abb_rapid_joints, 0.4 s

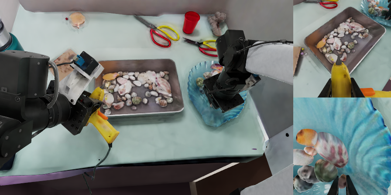R joints -9 99 57 -44 6 65, 296 -296 22, 5 -12 -99, -96 -27 -2, 13. L joints -23 72 41 -16 19 18, 293 49 130, 47 -55 -69, -75 -66 1, 30. Camera 56 -1 558, 47 -15 -87, -17 -98 8
T_ROB_R: MoveAbsJ [-9.1,99.5,57.2,-43.6,6.5,65.3], vmax, fine, tool0;
T_ROB_R: g_MoveTo 13.4;
T_ROB_L: MoveAbsJ [-22.7,71.9,41.0,-15.8,19.1,18.3], vmax, fine, tool0;
T_ROB_L: g_MoveTo 30.1;

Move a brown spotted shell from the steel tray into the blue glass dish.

T_ROB_R: MoveAbsJ [-9.1,99.0,57.7,-44.5,6.5,65.3], vmax, fine, tool0;
T_ROB_R: g_MoveTo 28.4;
T_ROB_L: g_MoveTo 19.4;
